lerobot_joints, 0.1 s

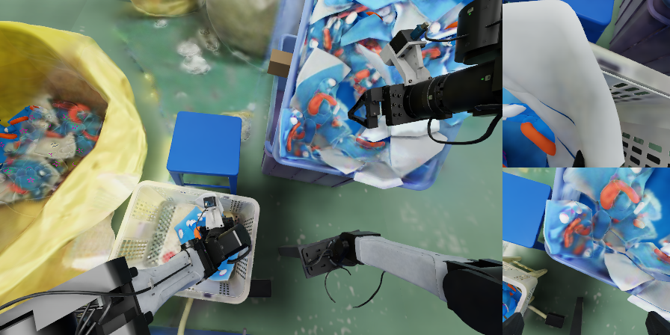R joints -12 77 97 -83 -6 -11, 277 -373 885, 46 1 -89, 1 -100 -1, 95. L joints -75 124 52 8 -27 -68, 181 -37 510, 55 -27 -79, -9 -96 27, 4. Camera 92 -23 1194, 34 -20 -92, -25 -96 12
{"right_j1.pos": -11.9, "right_j2.pos": 76.8, "right_j3.pos": 96.5, "right_j4.pos": -82.9, "right_j5.pos": -5.9, "right_j6.pos": -11.1, "right_grip.pos": 100, "left_j1.pos": -74.7, "left_j2.pos": 123.9, "left_j3.pos": 52.5, "left_j4.pos": 8.3, "left_j5.pos": -27.0, "left_j6.pos": -68.2, "left_grip.pos": 4}

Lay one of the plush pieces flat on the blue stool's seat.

{"right_j1.pos": -11.9, "right_j2.pos": 76.8, "right_j3.pos": 96.5, "right_j4.pos": -82.9, "right_j5.pos": -5.9, "right_j6.pos": -11.1, "right_grip.pos": 100, "left_j1.pos": -75.3, "left_j2.pos": 122.4, "left_j3.pos": 52.7, "left_j4.pos": 6.6, "left_j5.pos": -28.3, "left_j6.pos": -69.3, "left_grip.pos": 0}
